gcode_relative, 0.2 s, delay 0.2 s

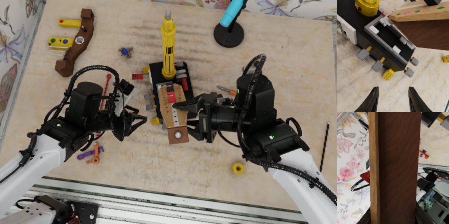R 295 -3 222, 5 92 -38, -75 -22 -63, 45. L 307 111 102, 35 -68 -65, -56 -70 43, 42. Camera 159 1 764, 25 4 -97, 13 -99 -1

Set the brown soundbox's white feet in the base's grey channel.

T1 G91 G1 X0.3 Y0.2 Z0.7 A-0.1 B0.1 C-0.1 S0.0
T2 G91 G1 X0.0 Y0.0 Z0.0 A0.0 B0.0 C0.0 S41.2
